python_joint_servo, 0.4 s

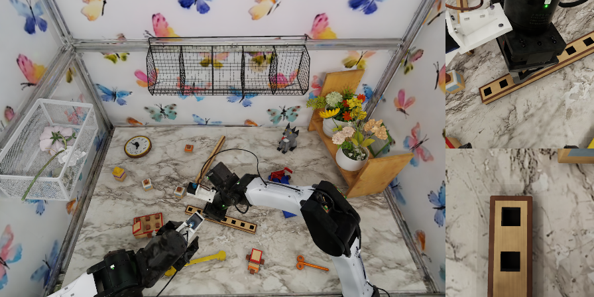R joints 46 123 89 -27 -11 -20, 313 110 41, 16 48 -86, 95 -31 0, 53. L joints -61 35 33 -41 -27 -2, 174 157 172, 73 -34 -60, -59 -75 -30, 54. Camera -120 62 867, 65 0 -76, -1 -100 0
right.servo_j([0.806, 2.151, 1.562, -0.468, -0.190, -0.351])
right.gripper.move(0.053)
left.servo_j([-1.072, 0.603, 0.575, -0.716, -0.471, -0.029])
left.gripper.move(0.054)

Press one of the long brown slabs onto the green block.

right.servo_j([0.820, 2.172, 1.515, -0.422, -0.179, -0.326])
right.gripper.move(0.054)
